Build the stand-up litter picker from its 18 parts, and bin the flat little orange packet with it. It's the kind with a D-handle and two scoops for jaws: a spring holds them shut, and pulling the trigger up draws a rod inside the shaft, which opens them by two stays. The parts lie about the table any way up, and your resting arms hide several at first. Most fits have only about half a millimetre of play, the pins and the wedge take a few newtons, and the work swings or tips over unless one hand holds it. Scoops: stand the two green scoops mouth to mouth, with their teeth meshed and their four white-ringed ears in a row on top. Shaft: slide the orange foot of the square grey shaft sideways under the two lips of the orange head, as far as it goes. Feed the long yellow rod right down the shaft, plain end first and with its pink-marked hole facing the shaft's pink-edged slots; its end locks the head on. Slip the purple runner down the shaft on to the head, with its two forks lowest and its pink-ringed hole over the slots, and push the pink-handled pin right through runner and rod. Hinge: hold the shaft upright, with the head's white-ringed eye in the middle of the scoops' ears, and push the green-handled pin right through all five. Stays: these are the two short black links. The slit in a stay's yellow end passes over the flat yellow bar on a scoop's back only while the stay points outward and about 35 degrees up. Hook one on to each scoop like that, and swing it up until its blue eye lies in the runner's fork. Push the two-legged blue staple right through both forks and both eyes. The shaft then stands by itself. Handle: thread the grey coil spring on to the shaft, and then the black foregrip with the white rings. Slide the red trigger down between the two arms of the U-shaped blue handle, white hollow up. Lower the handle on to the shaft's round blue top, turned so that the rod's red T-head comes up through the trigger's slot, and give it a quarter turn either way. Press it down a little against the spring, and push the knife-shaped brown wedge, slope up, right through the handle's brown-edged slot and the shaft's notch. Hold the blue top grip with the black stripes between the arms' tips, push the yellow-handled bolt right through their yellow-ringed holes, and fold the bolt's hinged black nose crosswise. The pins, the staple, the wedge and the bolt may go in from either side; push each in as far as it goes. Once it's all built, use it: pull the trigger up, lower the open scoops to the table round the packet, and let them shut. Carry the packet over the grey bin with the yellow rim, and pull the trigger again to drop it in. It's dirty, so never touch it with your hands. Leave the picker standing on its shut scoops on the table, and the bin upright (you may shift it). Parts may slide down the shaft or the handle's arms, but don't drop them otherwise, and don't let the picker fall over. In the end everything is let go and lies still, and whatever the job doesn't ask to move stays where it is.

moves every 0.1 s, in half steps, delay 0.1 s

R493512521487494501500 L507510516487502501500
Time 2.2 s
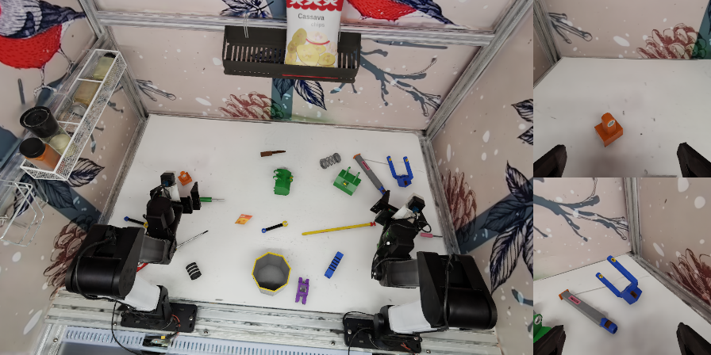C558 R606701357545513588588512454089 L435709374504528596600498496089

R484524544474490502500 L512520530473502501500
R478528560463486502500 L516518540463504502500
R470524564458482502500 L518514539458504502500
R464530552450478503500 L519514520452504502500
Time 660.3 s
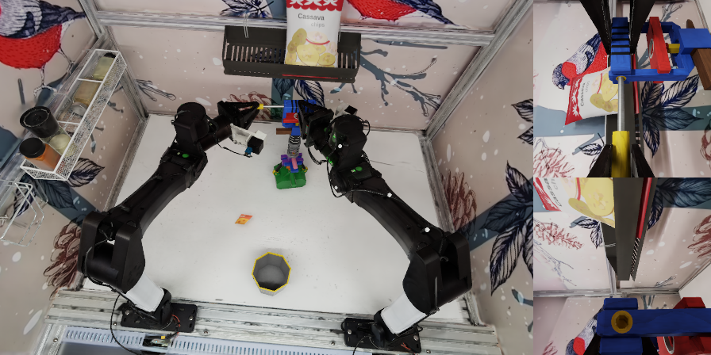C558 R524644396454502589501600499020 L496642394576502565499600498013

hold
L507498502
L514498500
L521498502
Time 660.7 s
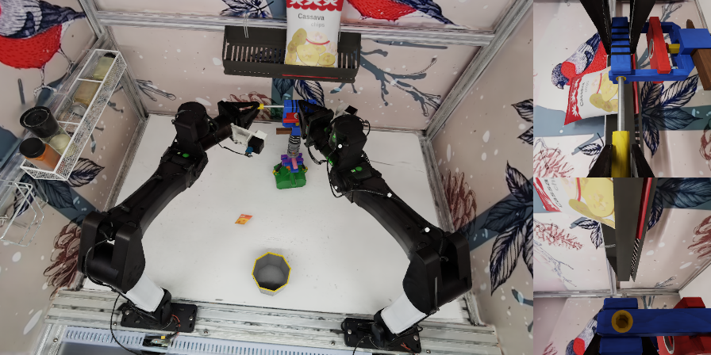C558 R524644396455502589501600499020 L497642394576502565499600498013

L523498500
L524498502
R496500499 L525498501
R493500498 L531498501
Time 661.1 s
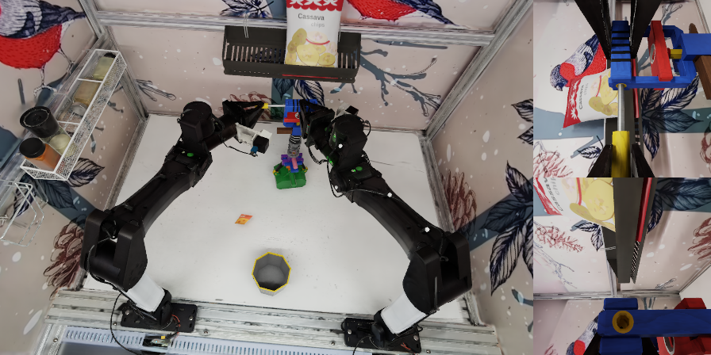C558 R525643397456501590501600499020 L500642395575503566499600497013

R490502496 L535500499
R486502494 L541500497
R482502493 L543500495
R480502491499494499490 L540500492
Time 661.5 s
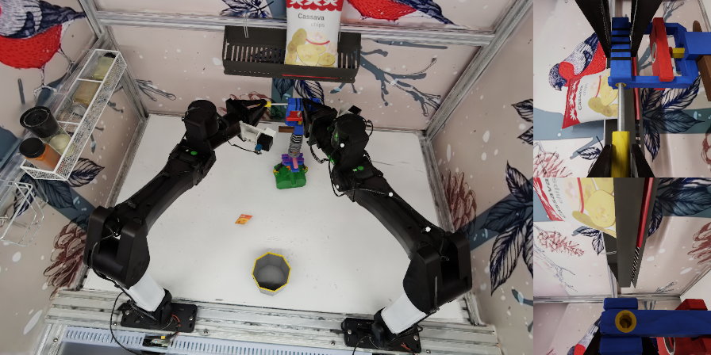C558 R527643397459501591500600499020 L502642397574503568499600497013

R476502490499492499490 L544500488
R473504490499490499490 L547500485501508499490
R472502488499488499490 L548502484501508499490
R468504487499488499490 L551502481501510499490
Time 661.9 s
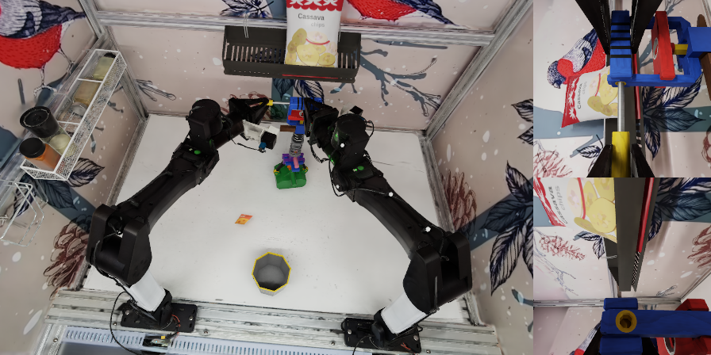C558 R528643398461501592500600499020 L503642398572503569499600497013

R464504485499486499490 L553502480501510499490
R461504485499486499490 L553502480501512499490
R456504484499484499490 L553502477500512500490
R454504484497484497490 L551502476500514500490
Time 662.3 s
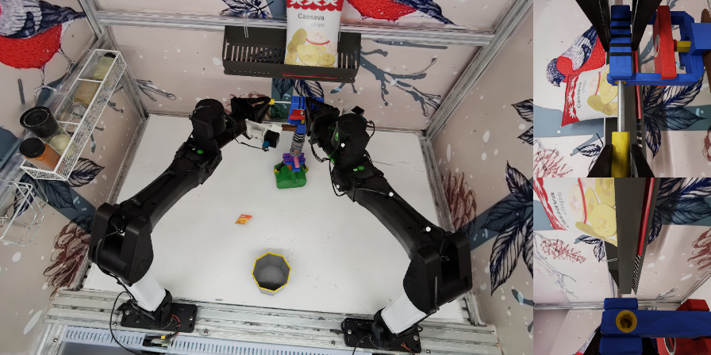C558 R529643398462501593500600499020 L504641399570503571499600497013

R454504484499482496490 L550502474500514500490
R454504484499482496490 L549502473501516499490
R452504482500482497490 L549502473501516499490
R452504482500482497490 L549504473501516499490
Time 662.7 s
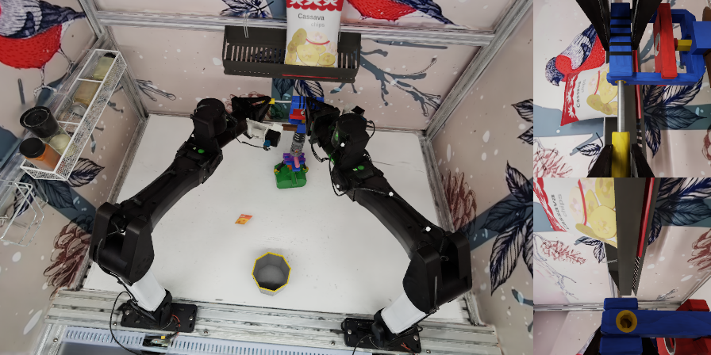C558 R529643398463501593500600499020 L504641399570503572499600497013

R452504482499482496490 L549502473501516499490
R452504482499482496490 L549502473501516499490
R452504482500482497490 L549504473501516499490
R454504481500482497490 L549502473501516499490
R454504481500482497490 L547502471501516499490
R454504481499482496490 L549504473501516499490
R452504482499482496490 L549504473501516499490
R454504481500482497490 L547502471501516499490
R500500500500500500490 L500500500500500500490
hold
L503500497
R496500499 L507500496
R492502497500496500490 L502502493
R489502494501494499490 L499502490500500500490
R483502491501492499490 L493504484501496499490
R478502488501488499490 L488504479501494499490
R472504485503486497490 L481506474501492499490
R473504484503486497490 L481506474501490499490
R479504487503488497490 L486506477501492499490
